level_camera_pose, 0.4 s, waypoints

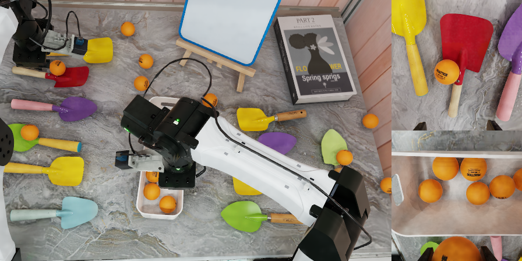R 23 715 206, 0 100 1, 1 -1 100, 39. L -293 737 485, -3 99 17, 1 17 -99, 54. Camera 856, 8 92 39, 100 -9 0
R506679301500600501501499600039 L427684371497599517501517401054

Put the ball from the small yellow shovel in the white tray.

R500682297501600500506500600035 L427690374500598517497517402055
